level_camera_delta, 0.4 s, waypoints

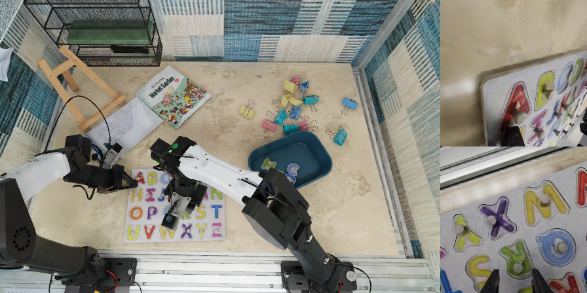R -109 743 124, -13 89 -43, -95 2 32, 28. L -281 773 205, 64 77 1, 76 -64 5, 0. Camera 791, -1 92 40, 100 1 0

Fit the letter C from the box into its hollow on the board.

R498488501502500503499 L492512496497500507500
